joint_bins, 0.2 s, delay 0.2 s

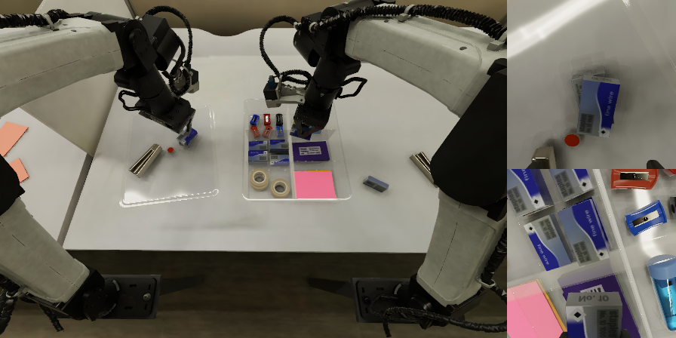R joints 25 125 108 -76 -9 -47, 365 -113 97, -10 13 -99, 94 -32 -14, 28. L joints -17 113 90 -62 0 11, 376 199 92, 8 -2 -100, -46 -89 -2, 62. Camera 51 1 548, 42 1 -91, 1 -100 -1

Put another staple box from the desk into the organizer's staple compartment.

136 134 135 125 128 120 37 128 127 127 129 128 127 169
